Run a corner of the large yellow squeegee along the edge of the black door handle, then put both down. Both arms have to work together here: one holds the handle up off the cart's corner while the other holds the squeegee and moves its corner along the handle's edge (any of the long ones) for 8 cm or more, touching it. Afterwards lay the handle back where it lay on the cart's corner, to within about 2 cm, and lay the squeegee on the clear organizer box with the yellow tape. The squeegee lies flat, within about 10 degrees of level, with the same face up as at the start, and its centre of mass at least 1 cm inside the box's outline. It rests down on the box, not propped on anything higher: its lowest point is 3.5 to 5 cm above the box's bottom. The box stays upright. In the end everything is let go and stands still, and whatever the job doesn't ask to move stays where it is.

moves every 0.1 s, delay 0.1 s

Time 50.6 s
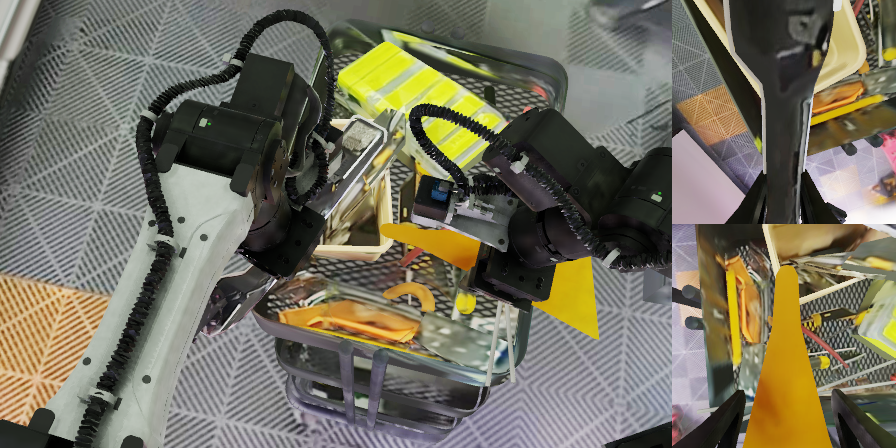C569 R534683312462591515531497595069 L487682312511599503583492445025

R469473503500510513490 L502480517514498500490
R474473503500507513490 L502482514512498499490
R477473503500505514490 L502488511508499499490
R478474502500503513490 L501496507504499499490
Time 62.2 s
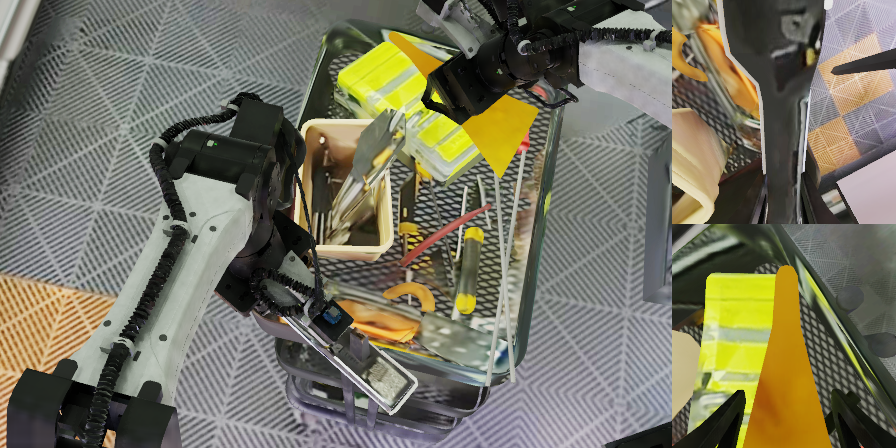C569 R534701373458587528572513568068 L485699305515598486433500426025

R501502498499500500527 L500500500500500500531
R501502498499500500523 L500500501500500500526
hold
L499501502
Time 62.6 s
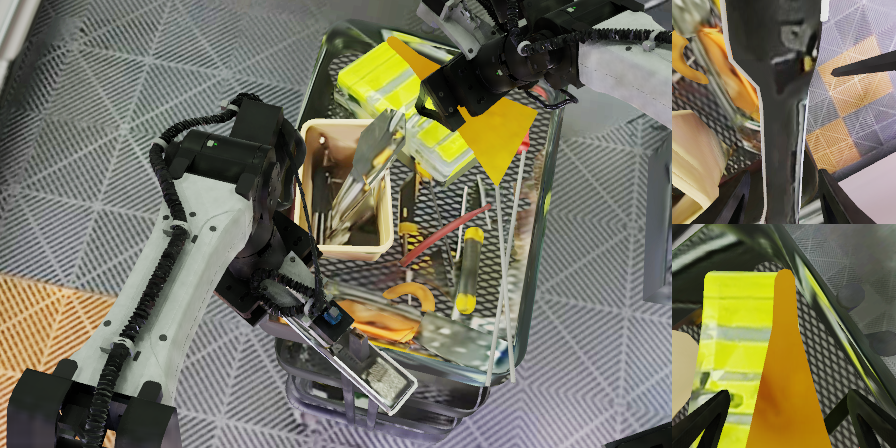C569 R534701372458587528572513568094 L486699305516598485433500426055

L499501502
L499501502
R501497499 L500498502
R501494499 L500495502
R501485499 L500488502
R501476499 L499480502
R501463499 L500470504504499498500
R500450502 L500465503505498497500
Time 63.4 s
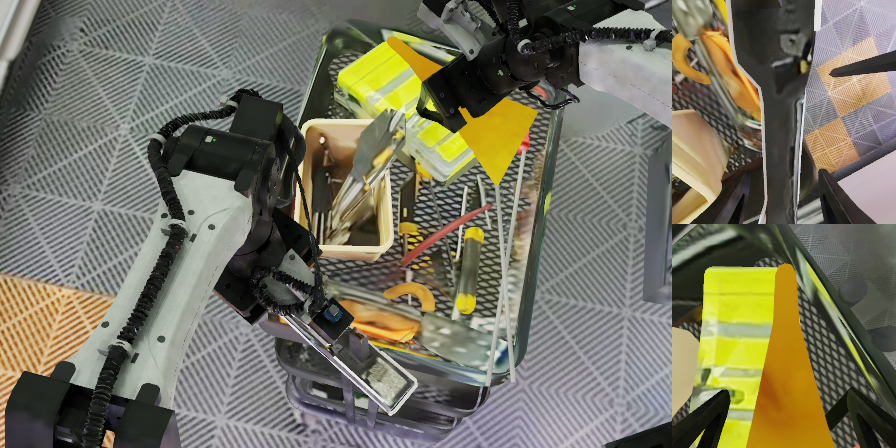C569 R535701371459588526572514568094 L486696305516598485433500426055

R498440504503500501500 L500460501507497494500
R499435503504500502500 L501452502510496492500
R500443500503500501500 L500452502511495492500
R501452498 L500453503511495492500
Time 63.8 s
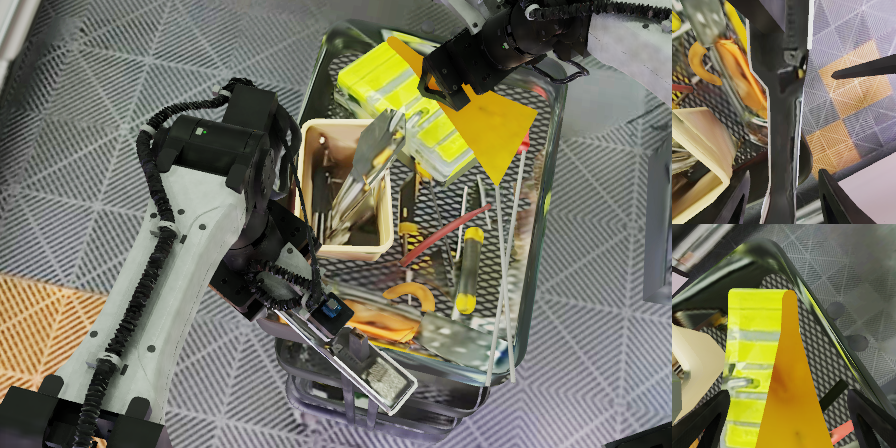C569 R534691373460588525572514568094 L486692305518597486433501425055

R502462498 L501464503509496494500
R501471498503500501500 L501474503507497496500
R501475499503500501500 L501479503506497497500
R500475501504500502500 L500480504506497497500
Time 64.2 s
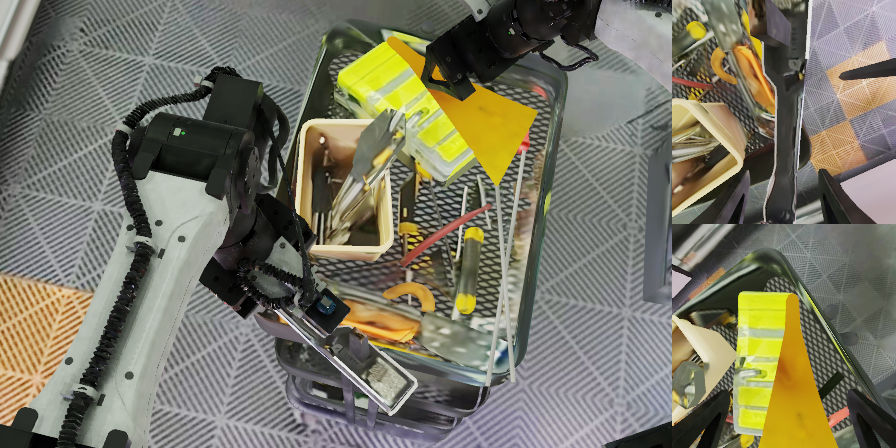C569 R535685372460589524573514567094 L486685305523597491435508425055

R499474503505500502500 L500480504506497497500
R499474504506500503500 L500480504506497497500
R499476504506500503500 L500481503506498498500
R499480502504500502500 L500486502505498499500
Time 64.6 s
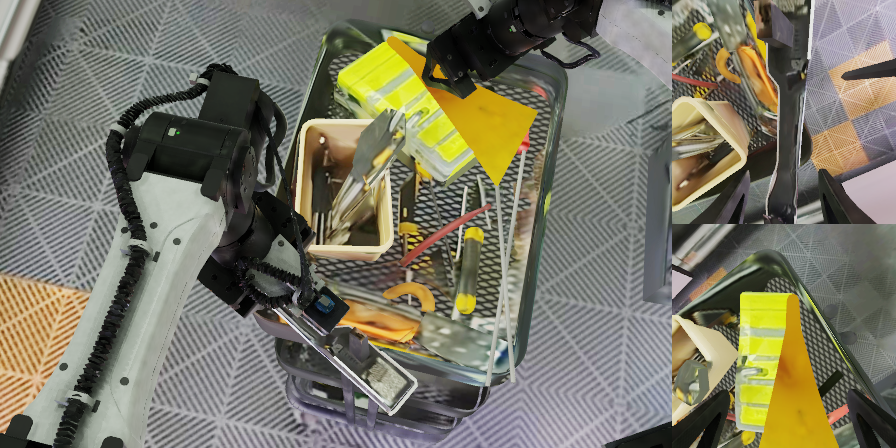C569 R535684372460589524573514567094 L486683305524597493436511424055

R499482502504500502500 L500493501
R500486501503500502500
R501493499 L500503501
L500503501
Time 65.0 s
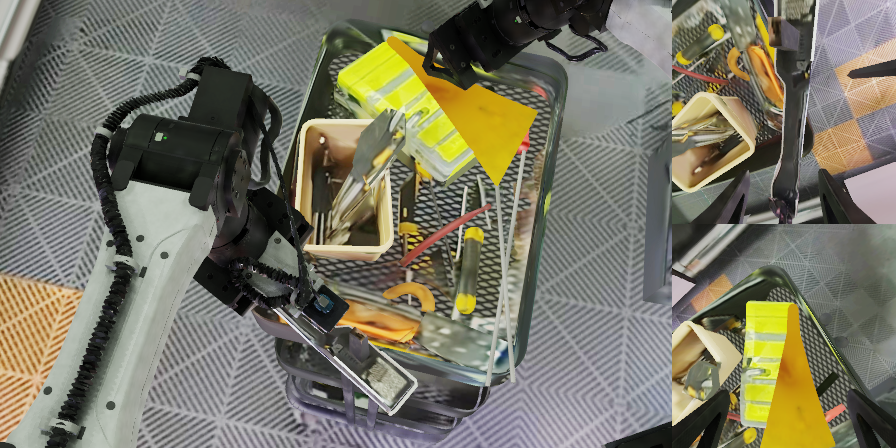C569 R534679372459587527572513568094 L486679305525597497437514424055

R500505500 L500503501
R500506500 L500503501
R500506500 L500503501
R500506500 L500503501
R500506499 L500503501
R499506499 L500503501
R499506499 L500503501
R500505500 L500503501
R500505500 L500503501
R500505500 L500503501
R499505499 L500503501
R499505499 L500503501
R499505499 L500503501
R500505500 L500503501
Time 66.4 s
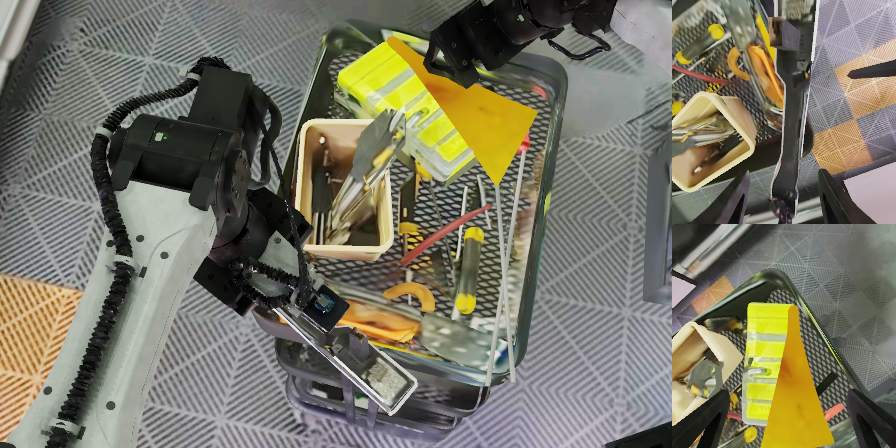C569 R534678372458586528572513568094 L486679305525597497437514424055

R500504500 L500503501
R499503500 L500503501
R499503500 L500502501
R499502500 L500502501
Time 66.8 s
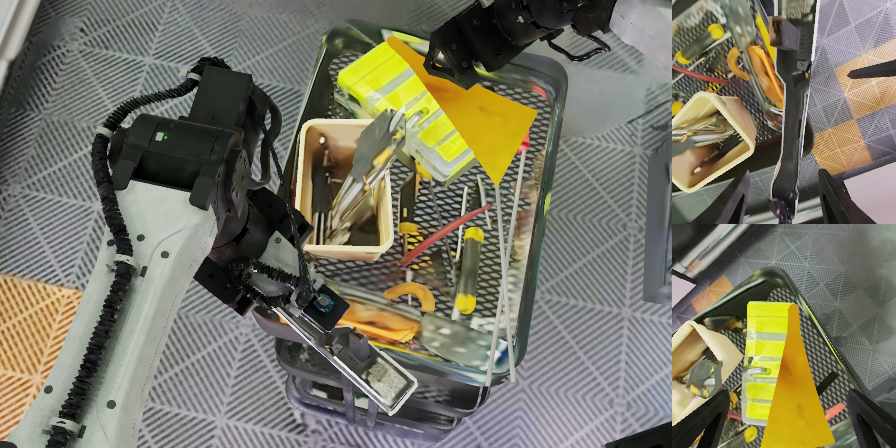C569 R534678372458587528572513568094 L486679305525597497437514423055

hold
hold
hold
hold
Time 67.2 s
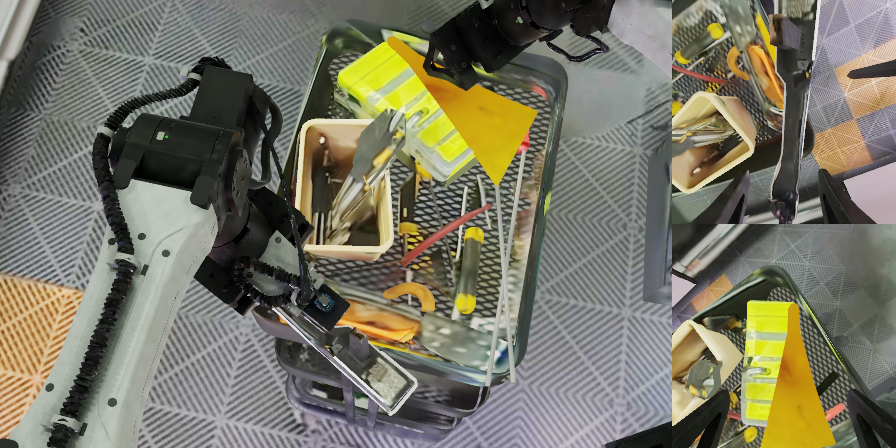C569 R534679372459587527572513568094 L486680306525597497437514423055

done
